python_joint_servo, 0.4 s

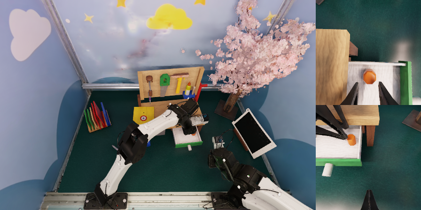R joints 44 33 22 -35 27 26, 199 -217 129, 76 10 -64, 12 -99 -1, 0. L joints -49 131 118 -51 16 29, 328 -138 125, 9 -50 -86, -99 -15 -1, 32. Camera -124 68 897, 63 -1 -77, -1 -100 1
right.servo_j([0.764, 0.568, 0.389, -0.614, 0.464, 0.447])
right.gripper.move(0.000)
left.servo_j([-0.853, 2.290, 2.057, -0.882, 0.272, 0.502])
left.gripper.move(0.032)

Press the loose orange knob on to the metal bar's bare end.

left.servo_j([-0.864, 2.328, 2.043, -0.840, 0.267, 0.481])
